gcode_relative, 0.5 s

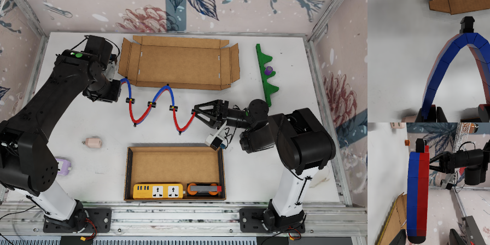R 327 -65 127, 18 98 2, -4 -1 100, 47. L 373 218 129, 19 -2 -98, -17 -98 -1, 13. Camera -12 -4 847, 38 -2 -92, 0 -100 2

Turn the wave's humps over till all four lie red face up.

T1 G91 G1 X-0.7 Y4.6 Z-1.0 A0.1 B0.1 C0.5 S47.7
T2 G91 G1 X1.3 Y-1.5 Z0.7 A-0.3 B0.0 C-0.1 S0.0
